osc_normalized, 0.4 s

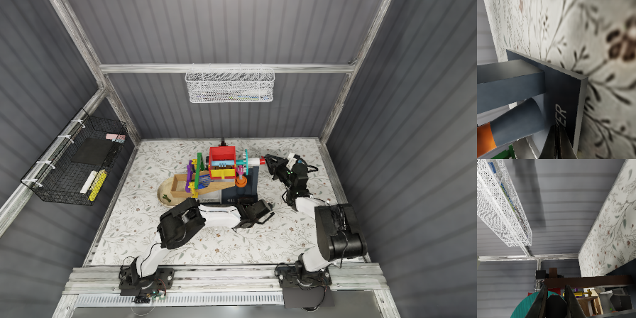R 430 -189 218, 85 53 -4, -5 0 -100, 16. L 323 -91 19, 79 0 -61, -61 -1 -79, 0. Camera -119 -55 894, 63 0 -78, -1 -100 -1

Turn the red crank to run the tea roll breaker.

[-0.031, -0.001, -0.054, 0.000, 0.000, 0.000, 0.99, 0.001, 0.000, -0.001, 0.000, 0.000, 0.000, 1.00]
